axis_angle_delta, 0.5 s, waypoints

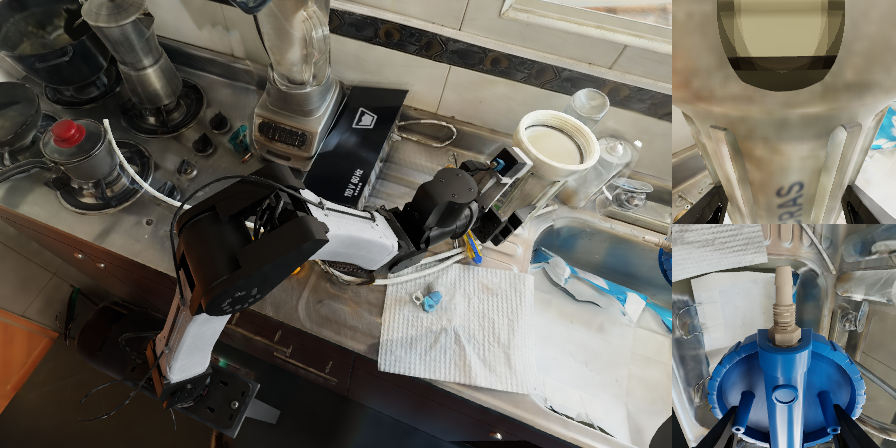R 363 -367 273, 29 4 -96, 96 3 29, 65. L 450 -136 167, 77 -61 -16, -62 -78 -1, 81. Camera 14 -14 706, 44 19 -88, 38 -92 0

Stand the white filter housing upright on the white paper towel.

right position: 0.0 0.0 0.0; gripper: 2.4
left position: -11.4 -4.1 2.1; rotation: -0.41 -0.42 -0.81 12.6; gripper: 4.0
